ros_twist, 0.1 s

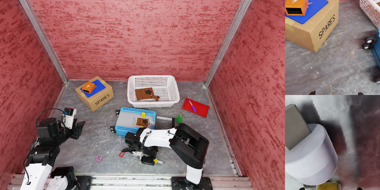R 125 -112 19, -7 -29 -95, 96 -26 1, 48. L 247 273 203, 84 -23 -49, -26 -97 0, 39. Camera -135 -45 882, 64 -1 -77, 1 -100 1

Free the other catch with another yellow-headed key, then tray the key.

right_twist: {linear: {x: -0.005, y: 0.001, z: -0.002}, angular: {x: 0.00, y: 0.00, z: 0.00}}
right_gripper: {position: 0.048}
left_twist: {linear: {x: 0.000, y: 0.000, z: 0.000}, angular: {x: 0.00, y: 0.00, z: 0.00}}
left_gripper: {position: 0.039}
